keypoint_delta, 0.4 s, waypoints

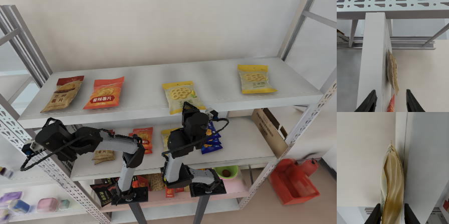R 61 506 563, -18 0 98, 1 100 0, 34. L -474 497 468, -64 4 77, -4 -100 2, 45. Camera 1068, -2 69 73, 100 3 0

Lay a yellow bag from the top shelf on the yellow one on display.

R500500500500508500500492500 L500499499501497502501506501
